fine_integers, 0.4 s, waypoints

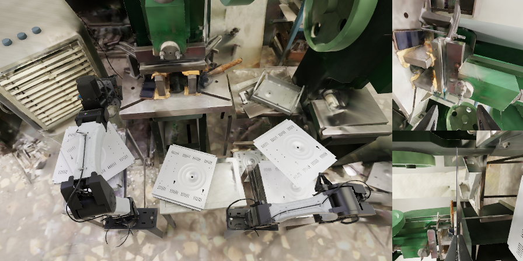R 192 -591 4, 100 -6 -7, -7 1 -100, 3. L 454 296 330, 94 -11 -33, 34 11 93, 47. Camera -136 -17 966, 51 0 -86, 1 -100 0
19173,-59144,436,-12216,13068,-12131,250,45375,29620,33048,13968,14381,8684,4656

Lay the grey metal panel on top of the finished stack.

14720,-58130,-2999,-11559,13378,-12630,0,42204,32203,35518,13915,15875,9868,4731
